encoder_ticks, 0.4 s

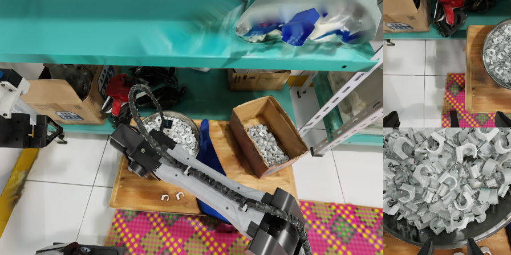R joints 60 130 121 -69 13 64, 283 93 101, 30 5 -95, -9 -99 -8, 35. L joints 12 78 97 -83 6 10, 280 349 294, 46 -1 -89, -1 -100 1, 93. Camera 97 -21 686, 46 5 -89, 6 -100 -3
2726,3531,3425,1263,2200,2778,35,2183,2932,3154,1106,2119,2166,93

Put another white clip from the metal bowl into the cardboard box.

2715,3538,3430,1251,2210,2780,35,2183,2932,3154,1106,2119,2166,93
